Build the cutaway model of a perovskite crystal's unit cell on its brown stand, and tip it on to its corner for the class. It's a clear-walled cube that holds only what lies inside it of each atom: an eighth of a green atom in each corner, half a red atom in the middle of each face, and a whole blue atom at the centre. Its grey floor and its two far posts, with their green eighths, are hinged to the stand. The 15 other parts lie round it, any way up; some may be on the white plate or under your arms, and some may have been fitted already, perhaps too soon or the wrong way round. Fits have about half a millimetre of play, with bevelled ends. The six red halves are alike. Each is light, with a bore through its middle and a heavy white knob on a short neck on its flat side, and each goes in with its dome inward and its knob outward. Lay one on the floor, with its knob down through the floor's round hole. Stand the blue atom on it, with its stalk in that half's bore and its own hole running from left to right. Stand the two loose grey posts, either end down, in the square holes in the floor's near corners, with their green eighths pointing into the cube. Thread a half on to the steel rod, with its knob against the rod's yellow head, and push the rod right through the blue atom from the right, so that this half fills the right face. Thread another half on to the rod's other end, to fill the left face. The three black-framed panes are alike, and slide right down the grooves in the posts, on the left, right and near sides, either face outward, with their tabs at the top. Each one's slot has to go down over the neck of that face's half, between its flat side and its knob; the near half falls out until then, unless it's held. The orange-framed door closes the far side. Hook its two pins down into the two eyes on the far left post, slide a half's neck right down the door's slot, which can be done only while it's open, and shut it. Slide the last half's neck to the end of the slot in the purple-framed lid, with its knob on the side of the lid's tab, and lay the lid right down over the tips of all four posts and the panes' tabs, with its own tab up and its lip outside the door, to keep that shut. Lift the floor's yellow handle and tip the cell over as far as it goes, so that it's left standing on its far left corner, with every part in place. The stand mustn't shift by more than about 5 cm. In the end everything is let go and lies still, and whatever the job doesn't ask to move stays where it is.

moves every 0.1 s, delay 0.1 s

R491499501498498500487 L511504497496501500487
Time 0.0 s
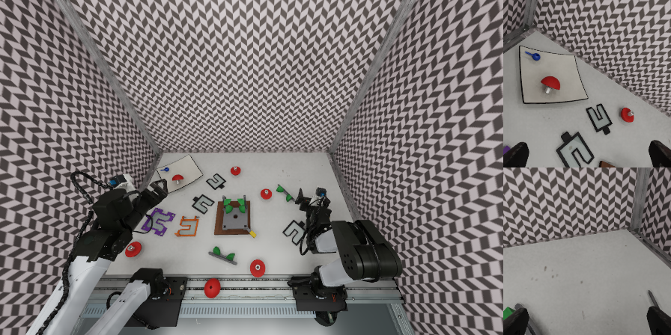C551 R570669353517512598598507482093 L410632335494538592583450525093

R482497501496496500487 L522508495492503500487
R469493500495493500493 L531510490490504502493
R461487500496492500500 L531507488490503503500
R462488500495493500500 L527504486492501504500
R463493496493494500500 L521503486493500505500
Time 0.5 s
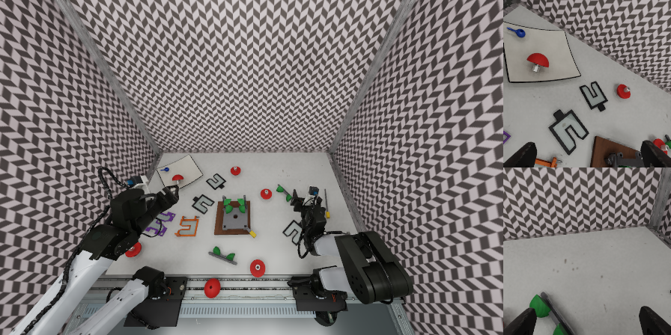C551 R557667352505516599600506494081 L425638331504549587587455521080

R465497492492494500500 L517504485494499506500
R465497489492494500500 L514503485495499507500
R466496487493494500500 L514502485497500507500
R466493485495494500500 L513501485498500507500
R466491484496493500500 L513500485499501508500
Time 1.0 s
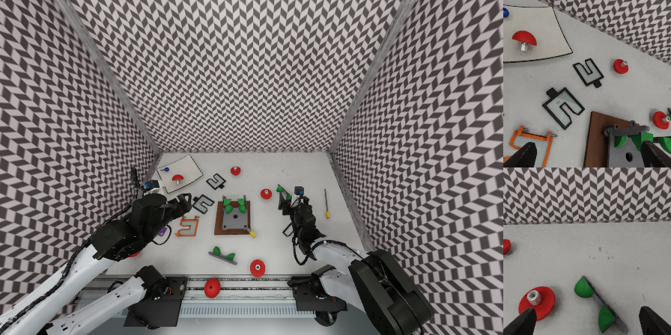C551 R540666347491525596600504508081 L435641325507556583592463517080

R467490481496493499500 L513499484500501508500
R468489479497493499500 L512498484502501508500
R469489477497493499500 L510498485502501508500
R472490474497493499500 L508498485504502509500
R474490472496493498500 L507498484505502509500
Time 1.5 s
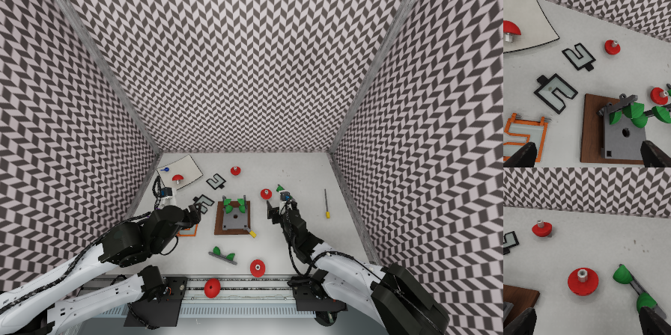C551 R526665338478530593597502523081 L444643318511557581595471508080

R475489471497493498500 L508497483506502509500
R478489469497492498500 L508499482507503510500
R480489468498492498500 L508500482508504511500
R482489467498492498500 L507499482509504510500
R483486466499491498500 L507501479511506510500
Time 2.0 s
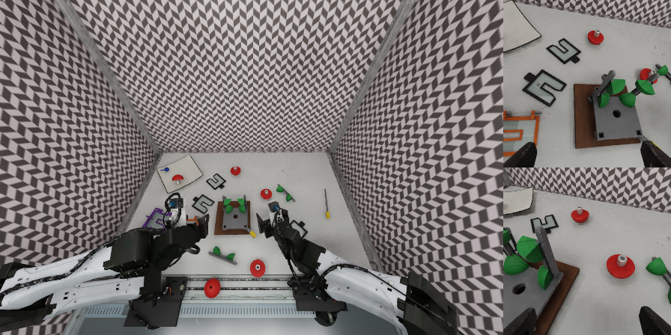C551 R514663323463534586592500540081 L453644309517554583598479493080

R485484465500491499500 L508502477513508510500
R490485470500493500500 L506504480512507510500
R494485474500494500500 L504503481513507509500
R497487478500496500500 L503502483514506508500
R498486480501496500500 L502502483514507507500
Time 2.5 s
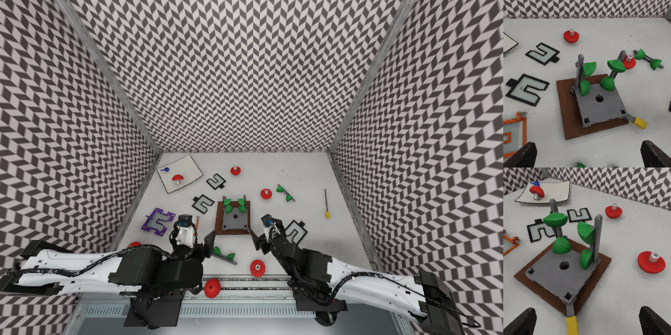C551 R507660309449536578583498556081 L461645298529547584596487474080

R501487488 L497500492512503506500
R502488494501500501500 L495500495511502505500
R503487496 L495500495511502505500
R501486495501500503500 L496501493510503505500
R500485495501500504500 L495500495510502505500
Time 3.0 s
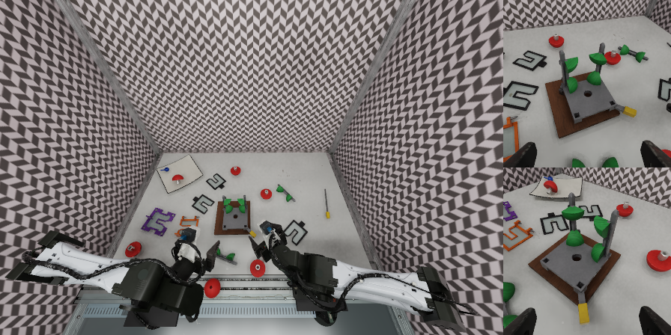C551 R506660303444537574579496561081 L464647291537541584592493463080

R501485497501501504500 L494500497509501505500
R500486497501501503500 L494500498509501505500
R501486497501501503500 L495500498509502505500
R501485497501501504500 L495500498510502505500
R501485499501502504500 L494499500509501505500
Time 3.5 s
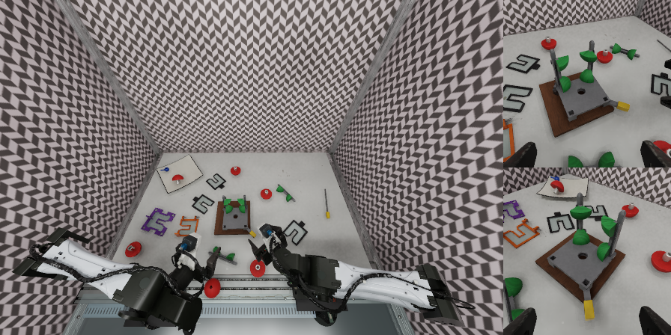C551 R505659301442537573577496564081 L466648288541538583590496458080

R501486501501502504500 L494498503508500504500
R501487502501503503500 L493497505507498504500
R501487502501503503500 L493497505507498504500
R501488502501503503500 L493497505507498503500
R501487502501503504500 L493496505507499503500
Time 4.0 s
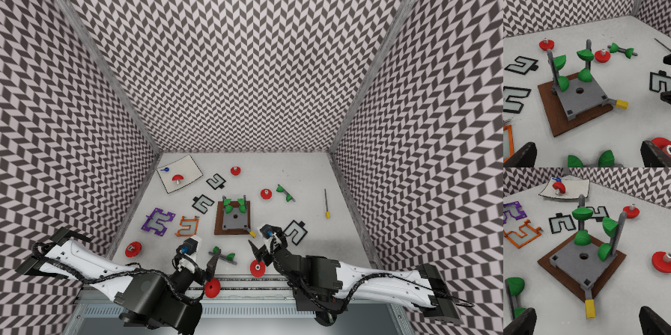C551 R505658300442536573577496563081 L466649287541537584590497457080

R501489502501502503500 L494497504506499503500
R501494502 L495498503504499503500
R501497501 L497499502502500502500
hold
hold
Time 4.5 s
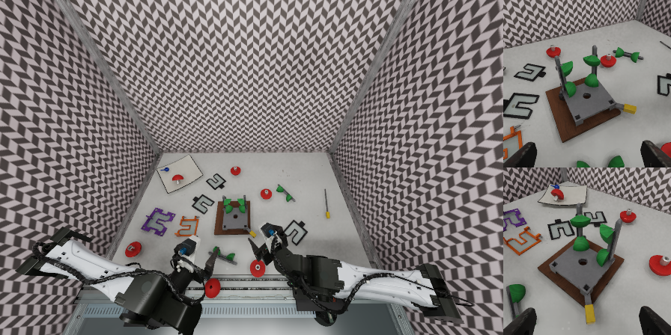C551 R506655301442535574578497562081 L464648288539534586591502458080

hold
hold
L500497507498497502460
L500494514495494505460
L503493526491490507479
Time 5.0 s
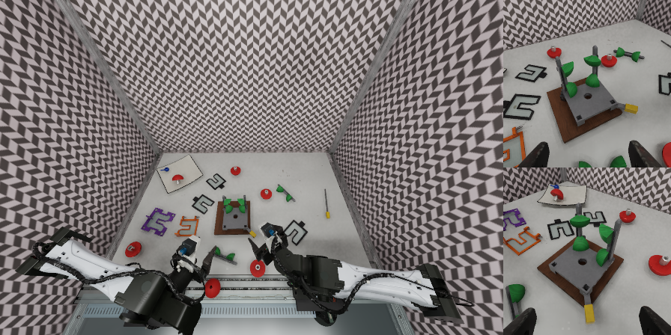C551 R506655301443535574578497562081 L463648290537534586591504459051

L508492533486489507500
L511500536484491506500
L514506536484494504500
L517509530485497501500
L516510530487498498500
